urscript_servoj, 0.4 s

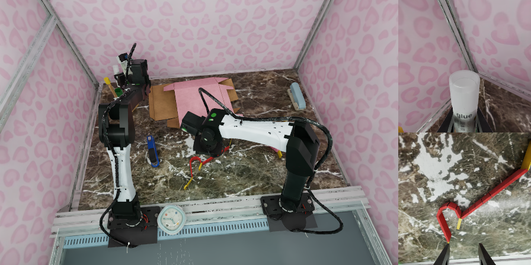R joints 58 103 86 -65 4 71, 202 2 114, 11 8 -99, -23 -97 -11, 34. L joints -6 132 103 7 -56 0, 607 376 174, 60 77 -22, 69 -64 -33, 23. Camera -164 39 869, 52 -2 -85, -8 -100 -3
servoj([1.0159, 1.8057, 1.4948, -1.1318, 0.0617, 1.2419]) # right
rq_move(160) # right
servoj([-0.1024, 2.3081, 1.7923, 0.1138, -0.9753, 0.0068]) # left
rq_move(191) # left

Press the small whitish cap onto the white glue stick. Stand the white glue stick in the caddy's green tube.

servoj([1.0628, 1.9977, 1.6361, -1.1907, 0.0057, 1.5373]) # right
rq_move(163) # right
servoj([-0.0660, 2.4008, 1.7916, 0.2727, -1.0139, 0.0389]) # left
rq_move(255) # left
